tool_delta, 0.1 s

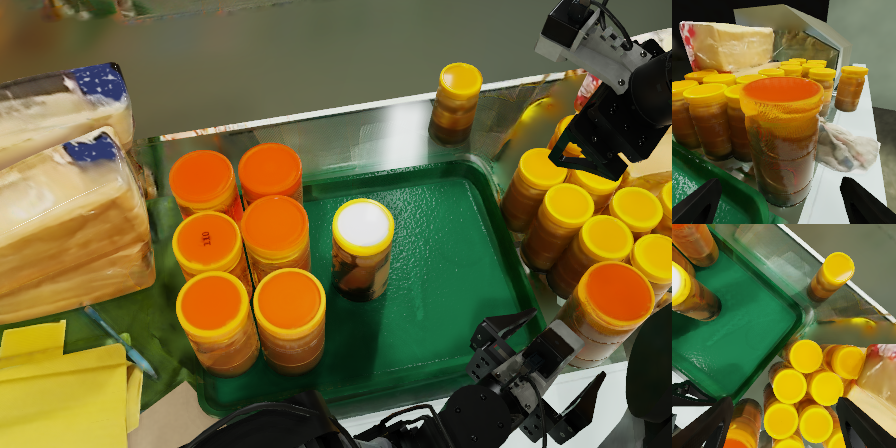R 248 482 416, -31 88 36, 63 -9 77, 81. L 244 644 244, 78 8 63, 63 0 -78, 91. Camera 728, 0 85 53, 100 0 0

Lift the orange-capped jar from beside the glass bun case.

R500500500500500500501 L462500497500493501501
